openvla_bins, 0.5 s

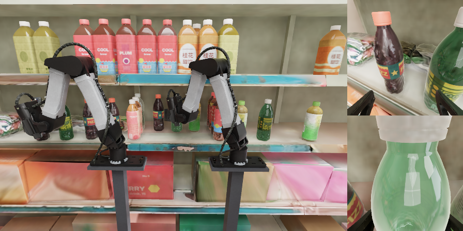R 16 -10 1066, 3 -11 99, 100 1 -3, 86. L -601 29 872, -42 -11 90, 90 -9 42, 86. Camera 391, 0 -96 -28

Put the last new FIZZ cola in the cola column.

128 128 128 128 128 128 236 115 122 129 128 126 134 236
